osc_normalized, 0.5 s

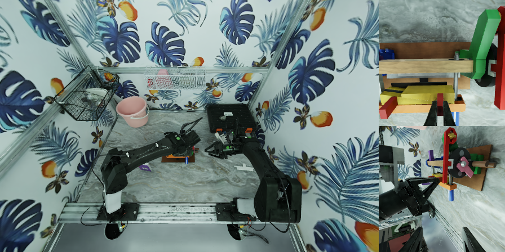R 268 -173 177, 12 86 -49, 5 -50 -86, 50. L 298 -25 121, 37 -1 -93, 1 -100 2, 8. Camera -56 -61 808, 63 0 -78, 0 -100 0

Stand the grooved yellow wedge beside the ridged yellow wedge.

[0.000, 0.000, 0.000, 0.000, 0.000, 0.000, -0.09, 0.006, -0.003, 0.003, 0.000, 0.003, 0.001, 1.00]
